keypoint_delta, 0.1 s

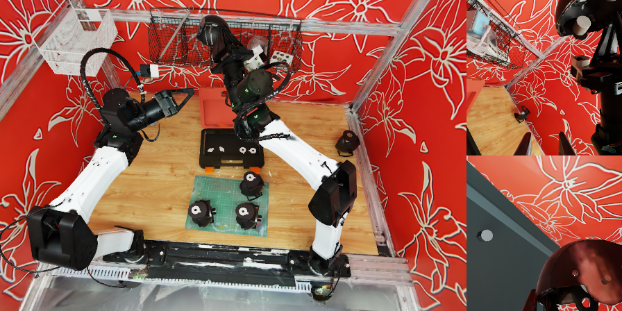R -17 342 575, -28 -52 81, -55 77 30, 4. L -111 490 513, 84 -9 54, 30 -75 -59, 23. Camera 897, 2 84 54, 100 -2 0

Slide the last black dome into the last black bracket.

R505489490501502501505494498 L517441509457474549462474535
